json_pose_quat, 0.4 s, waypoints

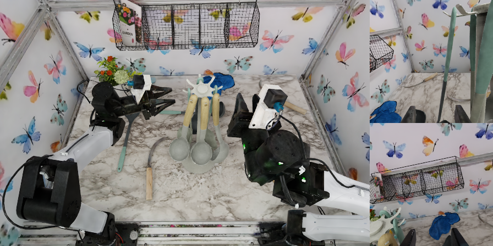R 236 -111 433, 100 2 5, 3 -98 -19, 37. L 348 87 325, 23 -97 6, -96 -23 -15, 36. Camera -106 31 835, 56 1 -83, 0 -100 -2
{"right": {"position": [0.236, -0.111, 0.433], "rotation": [0.077, -0.687, 0.061, -0.720], "gripper": 0.037}, "left": {"position": [0.348, 0.087, 0.325], "rotation": [0.408, 0.503, -0.465, 0.603], "gripper": 0.036}}

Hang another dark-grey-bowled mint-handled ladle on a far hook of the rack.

{"right": {"position": [0.348, -0.135, 0.334], "rotation": [-0.023, -0.791, -0.046, -0.610], "gripper": 0.038}, "left": {"position": [0.372, 0.136, 0.259], "rotation": [0.329, 0.702, -0.362, 0.518], "gripper": 0.037}}
